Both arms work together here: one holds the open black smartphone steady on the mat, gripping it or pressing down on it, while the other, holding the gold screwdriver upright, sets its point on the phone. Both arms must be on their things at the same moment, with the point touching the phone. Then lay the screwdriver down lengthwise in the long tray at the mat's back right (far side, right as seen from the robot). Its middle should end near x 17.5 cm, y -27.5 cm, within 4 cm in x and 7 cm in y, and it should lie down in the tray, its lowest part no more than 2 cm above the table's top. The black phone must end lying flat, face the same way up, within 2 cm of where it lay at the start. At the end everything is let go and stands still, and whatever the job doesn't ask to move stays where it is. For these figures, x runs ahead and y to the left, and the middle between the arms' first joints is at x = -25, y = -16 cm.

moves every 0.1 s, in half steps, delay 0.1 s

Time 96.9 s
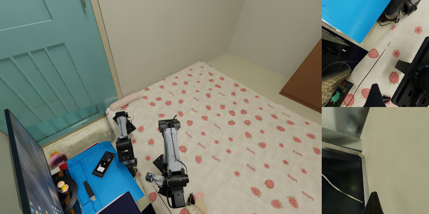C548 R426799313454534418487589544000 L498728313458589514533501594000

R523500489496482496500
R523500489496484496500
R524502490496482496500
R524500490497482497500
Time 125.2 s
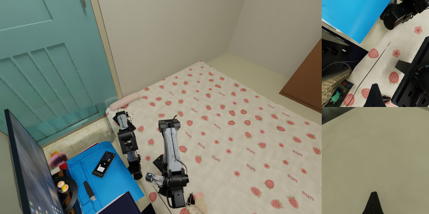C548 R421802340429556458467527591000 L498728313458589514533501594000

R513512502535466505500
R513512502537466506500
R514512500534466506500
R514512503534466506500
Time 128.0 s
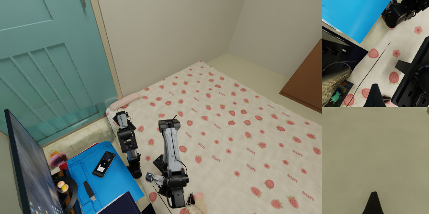C548 R424804341435563457441494580000 L498728313458589514533501594000

R501504496
R501502499
R501502499
hold
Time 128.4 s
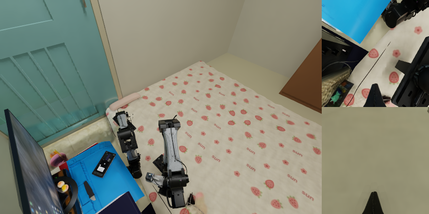C548 R424804340436563457441495580000 L498728313458589514533501594000

hold
R506504497503504494500
R513504496506506492500
R516502493506508492500
R518502493507506490500
R518504499507506490500
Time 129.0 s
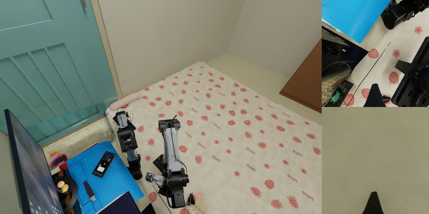C548 R425804339437566459443495582000 L498728313458589514533501594000

R517506503510504490500
R520506503509504489500
R523504500509502489500
R523502497507502490500
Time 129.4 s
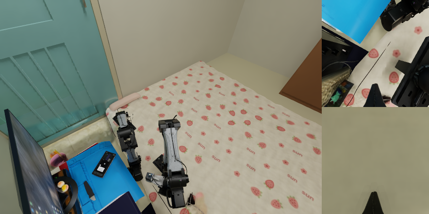C548 R427804339438570463444495583000 L498728313458589514533501594000

R523502497507502487500
R524502499507502487500
R523502500507502487500
R525502500507502487500
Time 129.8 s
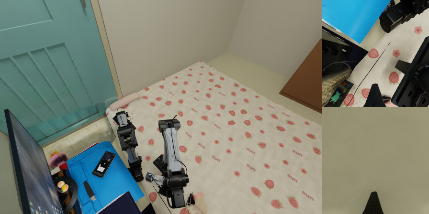C548 R430804338442574465445496583000 L498728313458589514533501594000

R525502500507502487500
R524502502507502487500
R525502500509502486500
R525504500507502484500
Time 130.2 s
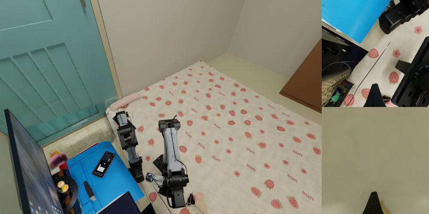C548 R433804338446578468445496584000 L498728313458589514533501594000

R525504500507504484500
R525506503509504483500
R525506503509504483500
R524506504509504483500
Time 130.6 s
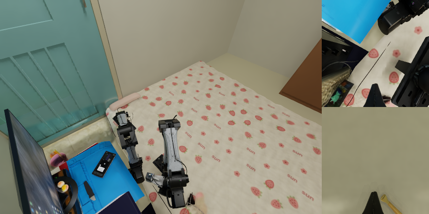C548 R435805338451582471446498584000 L498728313458589514533501594000

R521508504507506484500
R521510504507506484500
R520512503507506484500
R514510503506504489500
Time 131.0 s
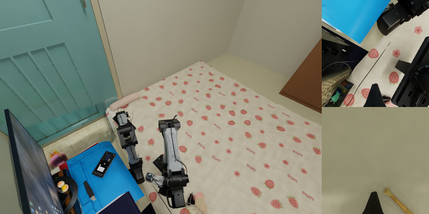C548 R438806339456586474448499585000 L498728313458589514533501594000

R510508504504502493500
R506506506504502496500
R504506504
R501504504
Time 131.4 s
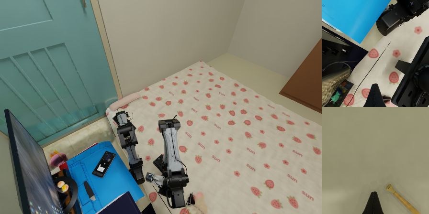C548 R440807339459588475448500586000 L498728313458589514533501594000

R503504503
R503504503
R503504503
R501504501
R501504501
R503504503
R503504503
R503504503
R501504501
R501504501
R501504501
R501504501
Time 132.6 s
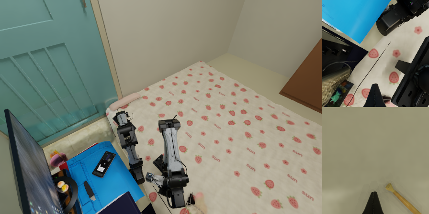C548 R440807339459588476449500586000 L498728313458589514533501594000

R501504501
R501504501
R500504503
R500504506
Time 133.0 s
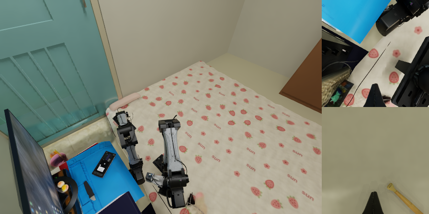C548 R440807339460588476449500586000 L498728313458589514533501594000

R499504507
R499504504
R499504504
R499504504
R499508504503498500500
R497510506504494499500
R497514506504492499500
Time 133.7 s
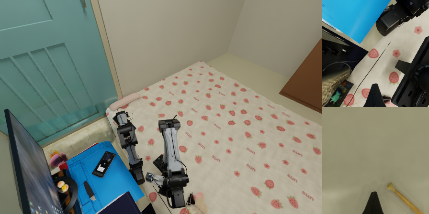C548 R440807339460589477449500586000 L498728313458589514533501594000

R497516506504490499500
R496518507504492499500
R491520511504494499500
R490524513504496499500
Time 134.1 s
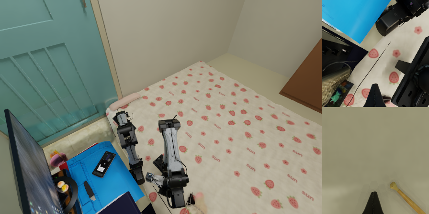C548 R441807338462589476446500584000 L498728313458589514533501594000

R487526515
R487528518506496500500
R487530521506496500500
R486530523506498503500
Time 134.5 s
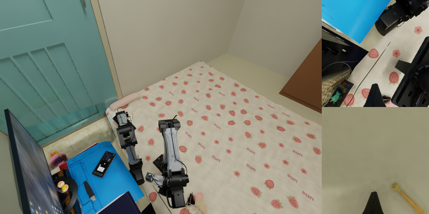C548 R442808337464590475446501584000 L498728313458589514533501594000

R484528524506498503500
R484526524506498503500
R486524523506498503500
R486524523506498503500
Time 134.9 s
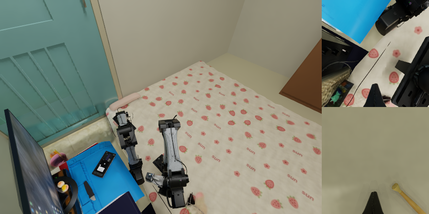C548 R442808338464590475445502584000 L498728313458589514533501594000

R486524523507498504500
R486524523507498504500
R486524523507498504500
R486524523507498504500
R486522523507498504500
R486522523506498503500
R487520518506498503500
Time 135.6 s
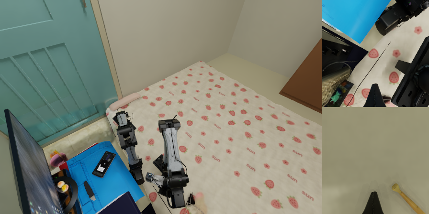C548 R441809338464590475445501584000 L498728313458589514533501594000

R487516515
R490514513
R490514513
R491514511
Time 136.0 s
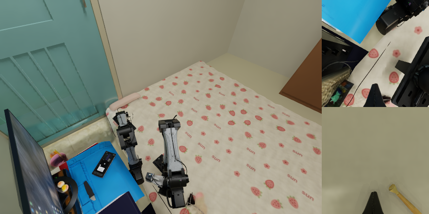C548 R441810339464590476445500583000 L498728313458589514533501594000

R493514513
R493514513
R490514513
R491514511
R491514514
R493514513
R493514513
R490514513
R490514513
R490516515
R489516517
R487518518
R486520523
R486520523
R486520523
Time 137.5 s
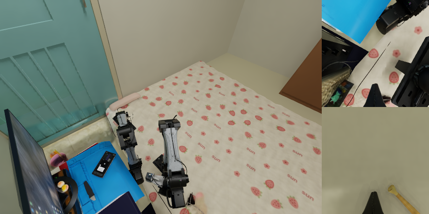C548 R440810339464590476445500583000 L498728313458589514533501594000

R486520520
R500500500500500500500
hold
R499498501
R500496500
R501494499
R500494500
R501492501
R501490501
R501490501
R499490504
R496490507497502500500
R491490511
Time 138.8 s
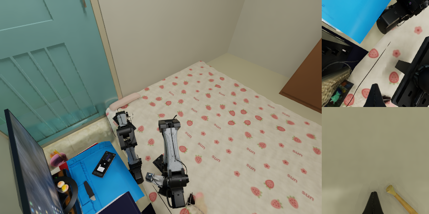C548 R440810340464590475445500583000 L498728313458589514533501594000

R490490513
R489488511496502499500
R487488510
R486488508494502500500
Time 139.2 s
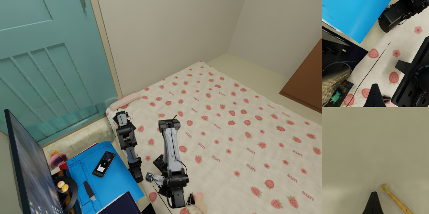C548 R439810342464590475445501583000 L498728313458589514533501594000

R487488504
R487488504494500503500
R484488504
R483488506
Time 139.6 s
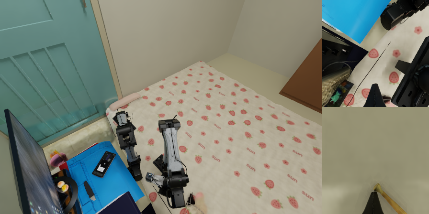C548 R438810344464590474445502584000 L498728313458589514533501594000

R482488507496498504500
R479488507497498506500
R479488507496498507500
R477488505496498507500
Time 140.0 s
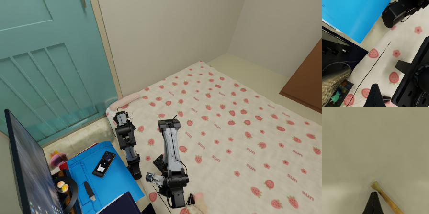C548 R437810345464589473445503583000 L498728313458589514533501594000

R476488507496498507500
R474488508496500510500
R473488507496500510500
R475488505494500511500
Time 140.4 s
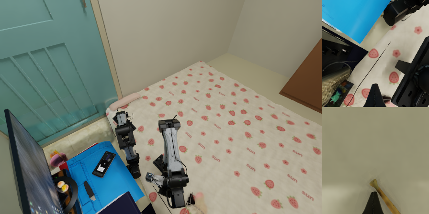C548 R435810347463589472444503583000 L498728313458589514533501594000

R473486504493498510500
R473486504493498510500
R473488501490498510500
R479486496491500508500
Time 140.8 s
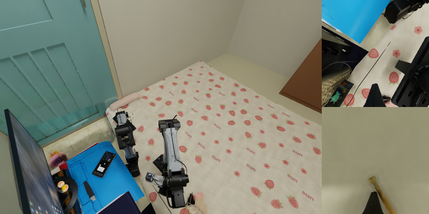C548 R433810349462588470443503582000 L498728313458589514533501594000

R483488494493500507500
R487488493493500507500
R487488493494500506500
R489488494496500507500
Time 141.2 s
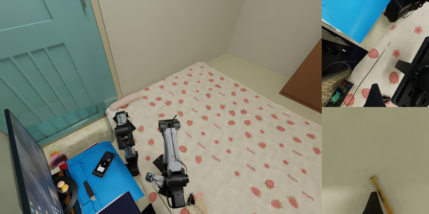C548 R432810349461587469443503582000 L498728313458589514533501594000

R489490494496500507500
R489490494496500507500
R489490494496500507500
R489490494496500507500
R489490494496500507500
R489490494496502507500
R492490494
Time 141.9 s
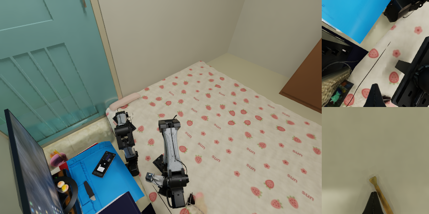C548 R431810349460586469443503582000 L498728313458589514533501594000

R493492496
R494492497
R494492497
R494492497
R494492497
R494492497
R496494496
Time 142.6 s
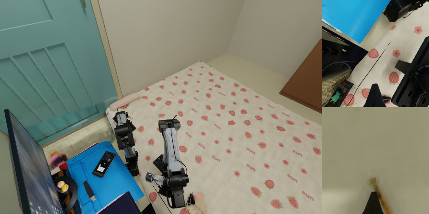C548 R431809349459586469443503582000 L498728313458589514533501594000

R497494497
R499496499
R500496497
R500496497
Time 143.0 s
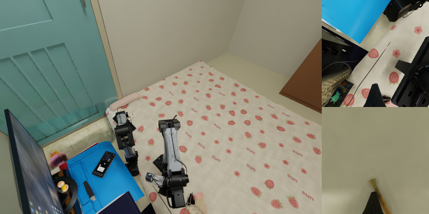C548 R430809349458585468443502582000 L498728313458589514533501594000

R500496497
R500496497
R499496499501502501500
R494496500504504504500
R493496501507506507500
R492496500508508509500
R491498503510508510500
R490500510513508510500
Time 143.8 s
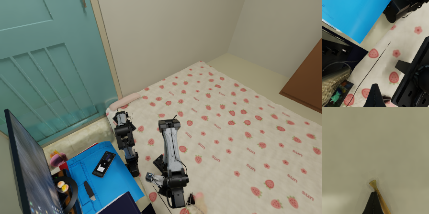C548 R429808348455584471445499583000 L498728313458589514533501594000

R490502515514510511500
R490504521514510511500
R487506521508508509500
R484508524504504507500
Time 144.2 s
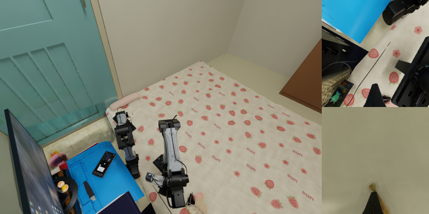C548 R428807348450583476449494586000 L498728313458589514533501594000

R486510523499500501500
R489510520494498500500
R491508514489498497500
R494506503486496494500
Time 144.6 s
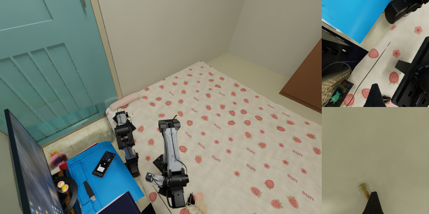C548 R426808352449583476449493586000 L498728313458589514533501594000

R494504500484496493500
R496504496483496491500
R499504496482494490500
R500504497483494489500
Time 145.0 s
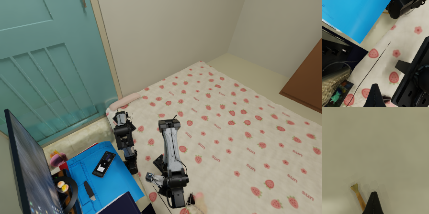C548 R424808354450582471448499586000 L498728313458589514533501594000

R501506501489494491500
R501508501493496493500
R501510504497496497500
R497512511503498500500
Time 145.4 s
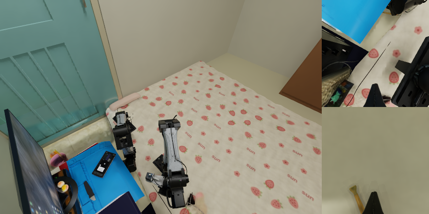C548 R423807354452580465447505585000 L498728313458589514533501594000

R491512517507500501500
R489514523510500504500
R489514523510500504500
R491512520510500504500
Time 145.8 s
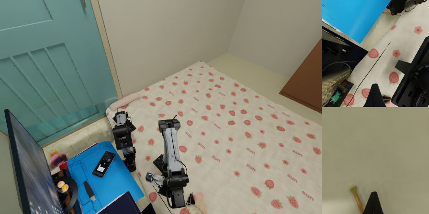C548 R423807354451580465448505585000 L498728313458589514533501594000

R493512518508500503500
R494512517508500503500
R494512514506500503500
R494512514506500503500
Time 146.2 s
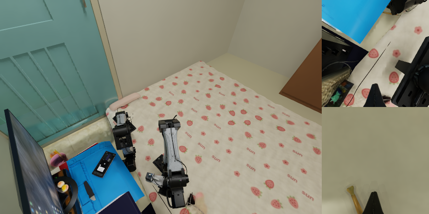C548 R422807355451580466448504585000 L498728313458589514533501594000

R496512513
R496512513
R496512513
R496512513
R496512513
R496512513
R497512511
R497510511
R499508507
R500504503
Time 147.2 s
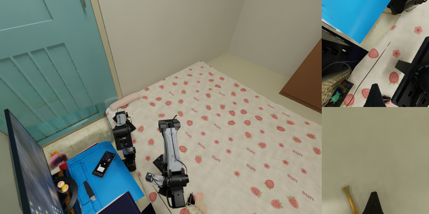C548 R422808357450580468448502585000 L498728313458589514533501594000

R499504501
R499504501
R499504501
R499504501
R499504501
R499504501
R499504501
R500504503
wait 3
